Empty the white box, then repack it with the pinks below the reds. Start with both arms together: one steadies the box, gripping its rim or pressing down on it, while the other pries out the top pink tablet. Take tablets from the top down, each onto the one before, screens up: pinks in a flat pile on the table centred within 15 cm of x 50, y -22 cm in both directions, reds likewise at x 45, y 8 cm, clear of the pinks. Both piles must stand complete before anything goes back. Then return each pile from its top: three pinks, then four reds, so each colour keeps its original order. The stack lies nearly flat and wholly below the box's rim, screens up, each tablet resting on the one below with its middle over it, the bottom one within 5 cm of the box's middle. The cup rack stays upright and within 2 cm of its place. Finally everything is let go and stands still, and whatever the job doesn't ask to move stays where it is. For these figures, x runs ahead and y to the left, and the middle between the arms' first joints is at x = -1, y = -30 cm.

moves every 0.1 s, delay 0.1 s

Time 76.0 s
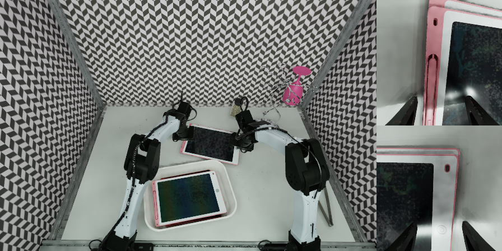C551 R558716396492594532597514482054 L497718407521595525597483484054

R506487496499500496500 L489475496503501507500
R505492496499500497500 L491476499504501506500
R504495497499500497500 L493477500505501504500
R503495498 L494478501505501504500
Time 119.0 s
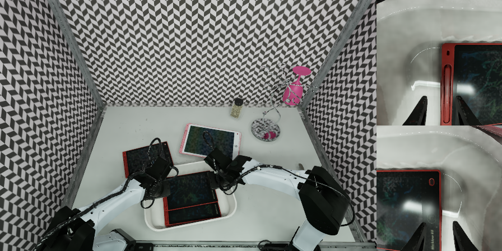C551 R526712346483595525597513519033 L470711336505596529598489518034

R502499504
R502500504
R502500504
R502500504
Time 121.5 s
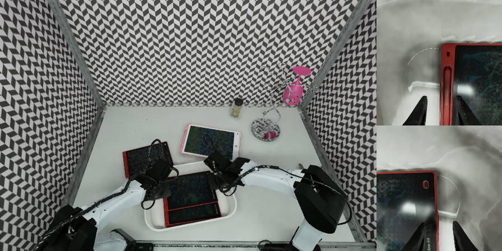C551 R527716346484595526598511517033 L470713336506595529598488519034

R491509498 L507510501
R489509496 L510506503501500499500
R487508494498499500500 L512503504
R483506494498498502500 L515500505502500497500
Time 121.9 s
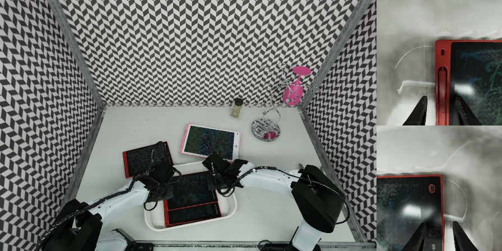C551 R524716347483594529598513517033 L473716336507595529598487518034

R480505493497497503500 L517498506502500496500
R477502493497496506500 L519495508503501493500
R473498493497495509500 L524492511504502490500
R469495493497494512500 L528488513505503487500
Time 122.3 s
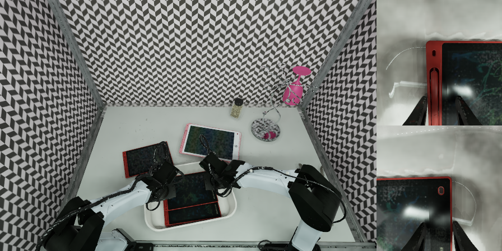C551 R522716347482594530598513517033 L475716337507595531597487518034

R465491493497493515500 L532485515506504484500
R465485493497493516500 L531479515506504483500
R465479493497492518500 L531474515507504481500
R467467492496492519500 L530463514507504480500
R469455492496492521500 L528453513507505480500
R470439492497492520500 L527441512507505480500
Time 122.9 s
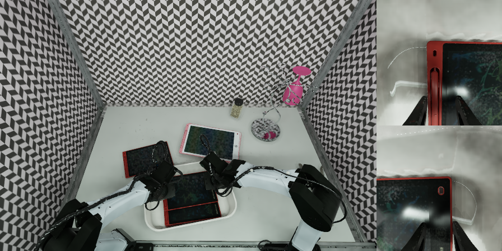C551 R522716347480594528597515517033 L474714337510595531597484519034

R471426493498493520500 L525433512507505481500
R469436494499492519500 L524447509505506484500
R468437495498492518500 L522450507504507486500
R468438495497491518500 L520452505502508487500
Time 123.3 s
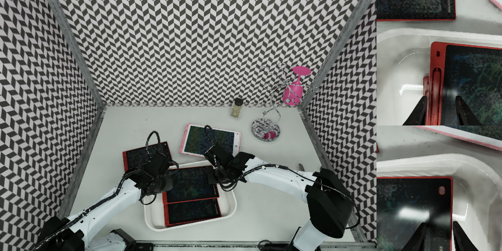C551 R522704348477593528597519515033 L475700339516592535595476520034

R463439505499491518500 L515452514503507487500
R460443514500491519500 L511455523505506487500
R455457522501490518500 L507468531505507488500
R453472527500489516500 L504480537505507489500
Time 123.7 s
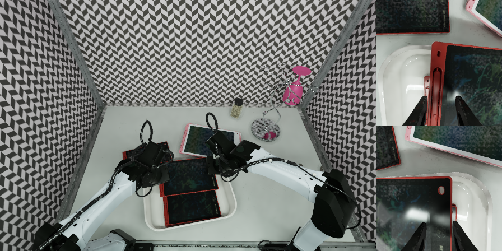C551 R520691353472592529596525515033 L472690344517591537594473522034

R457483520500489514500 L509487531504508490500
R458485521500489514500 L509488534506509490500
R457482525502489514500 L508485540509509490500
R457479525503490515500 L509483541510508489500
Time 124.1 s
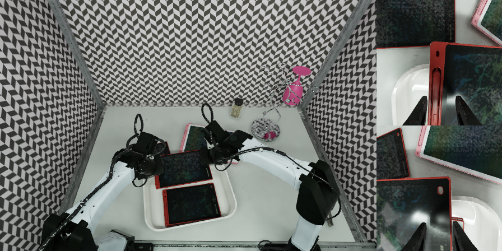C551 R514691362469591527595527516033 L467690351517592534594474524034

R456481526503489515500 L508483545511508490500
R456481527503489514500 L507483547511507490500
R457481525503489514500 L508482544511507490500
R456482525502489514500 L508483545511507490500
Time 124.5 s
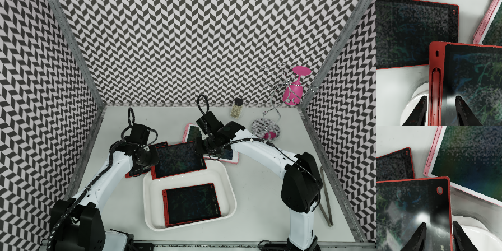C551 R508691374466589530594530517033 L461691361517592537593473526034

R456483523502489513500 L507483546511508490500
R457482520502489513500 L509483543511508491500
R454487516502489513500 L505487542512508491500
R451492513501488513500 L502491540512507491500
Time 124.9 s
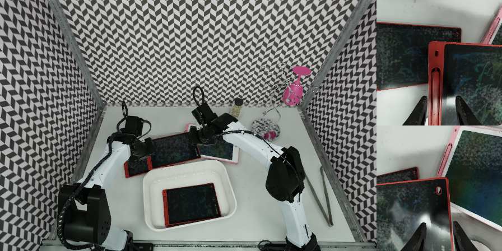C551 R503691385463587532593532519033 L456692371516590539592472527034

R443499506501488513500 L495498534512507491500
R439507499502488513500 L491504528512507492500
R449503489501489511500 L500499520511508493500
R445502484502490512500 L498507510509507494500
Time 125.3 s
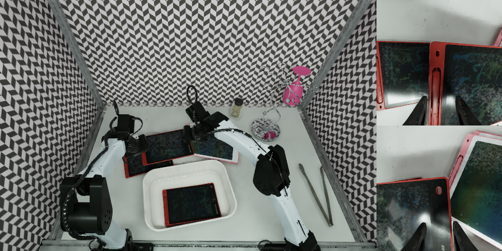C551 R495697391461586532592534521033 L448695378516588544591470527034

R442500484504491513500 L496513504509507495500
R441497485505492514500 L496515501508507494500
R438504484505492513500 L494515500508507495500
R439510483505493512500 L494511503510508495500
